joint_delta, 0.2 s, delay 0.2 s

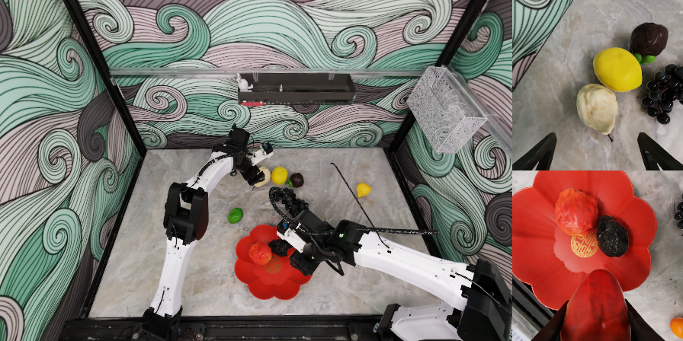R joints 52 79 58 -49 0 3, 186 -67 124, 22 26 -94, 76 -65 0, 52. L joints -19 139 124 -43 17 38, 545 57 95, 38 -45 -81, -86 -49 -13, 86. Camera -119 59 883, 64 0 -76, 0 -100 0

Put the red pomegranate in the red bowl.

R498524464561499498460 L494530515521500492507
